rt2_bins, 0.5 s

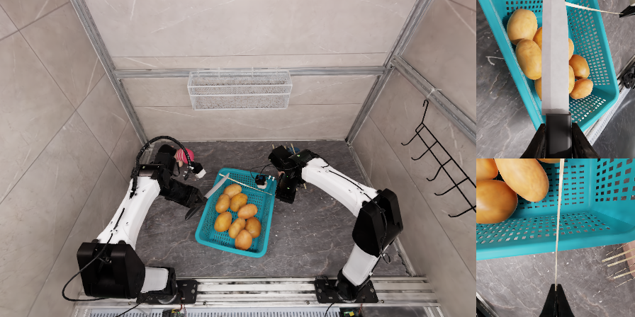R 295 -110 151, 9 7 -99, 94 -33 7, 1. L 250 194 205, 11 -59 -80, -52 -72 46, 24. Camera -133 54 883, 65 1 -76, 0 -100 -1

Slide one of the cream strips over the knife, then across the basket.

0 165 139 126 126 124 147 255 128 128 128 128 128 128 255
